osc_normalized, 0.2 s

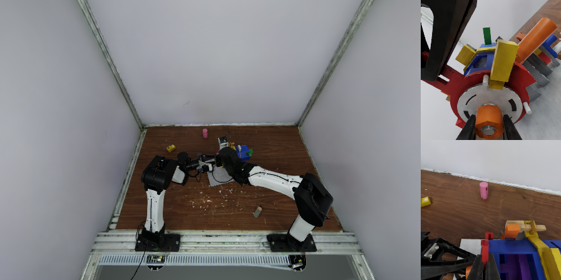R 389 9 190, 86 23 -44, 26 -97 -1, 6. L 390 41 111, 28 -96 -2, -60 -16 -79, 29. Camera -130 49 910, 64 2 -77, 0 -100 -2

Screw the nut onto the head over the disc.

[0.000, 0.000, 0.000, 0.000, 0.000, 0.000, 1.00, 0.000, 0.000, 0.000, 0.128, -0.474, -0.011, 0.62]
